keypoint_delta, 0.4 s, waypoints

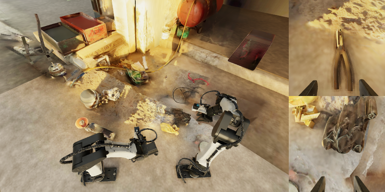R 394 759 444, -45 89 13, 29 1 96, 40. L -32 822 320, -12 63 77, 99 -1 16, 56. Camera 873, 1 77 64, 100 -2 0

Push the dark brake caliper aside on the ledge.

R494522496500498500497501491 L501514506494500499503499500
